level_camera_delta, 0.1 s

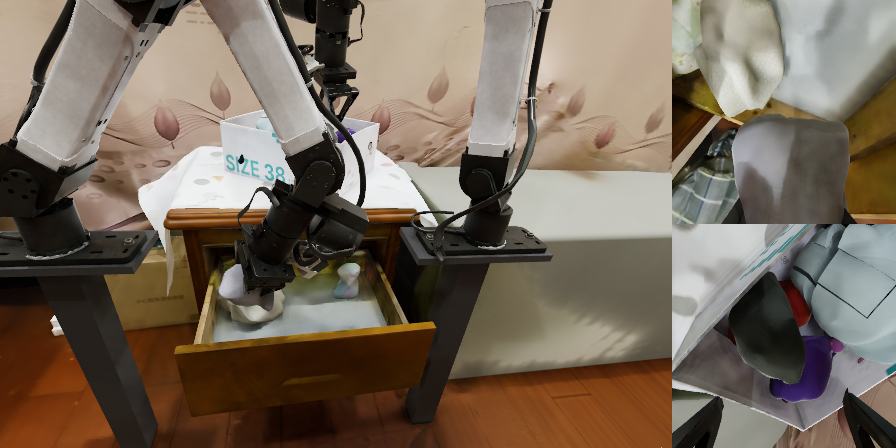R -11 112 678, -3 96 27, -44 -26 86, 88. L -126 348 405, -46 88 10, 40 30 -87, 43. Camera 523, 3 49 87, 100 -6 0

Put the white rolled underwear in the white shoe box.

R498488502505500504499 L510483494500499497494
